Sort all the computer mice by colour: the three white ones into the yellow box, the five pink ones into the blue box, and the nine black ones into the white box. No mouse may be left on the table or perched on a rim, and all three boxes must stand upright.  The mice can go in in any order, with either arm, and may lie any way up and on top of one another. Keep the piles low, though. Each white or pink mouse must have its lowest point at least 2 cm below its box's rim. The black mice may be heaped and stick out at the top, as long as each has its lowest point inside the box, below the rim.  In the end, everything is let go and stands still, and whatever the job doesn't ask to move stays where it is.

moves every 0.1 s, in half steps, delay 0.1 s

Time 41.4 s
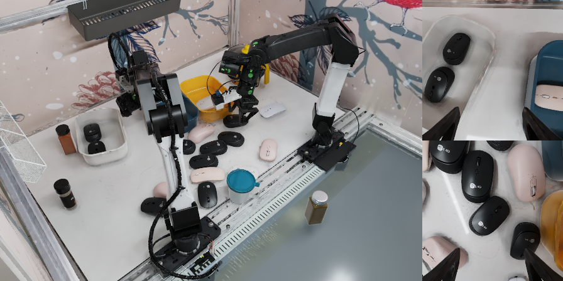C543 R521683479476597491462499592079 L439681486457584532565504576076

R529500356487530535500 L660538406508420479500
R527508362487534533500 L652558404503422482500
R519520383490534527500 L628568408501430488500
R512524403492534523500 L605566414498438494500
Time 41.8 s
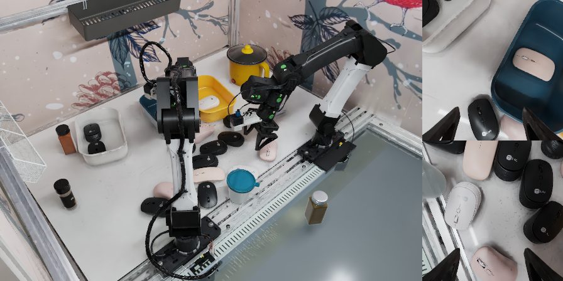C543 R531687455468594487464501593079 L464687480460588525543494590076

R495512437494532522500 L564550427498452500500
R485502459494528522500 L535544437494462506500
R475492482494524520500 L504530444489474509500
R476490494497518516500 L492522451487482511500
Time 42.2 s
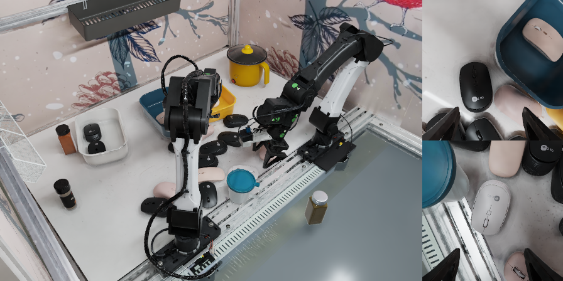C543 R536692444462592488474501596079 L479693476461589522523486596076

R476486500499512514500 L486516453485488511500
R480488500501508512500 L486514455485494511500
R482490499501504510500 L488514455483496513500
R484490499501502510500 L488514455483496513500
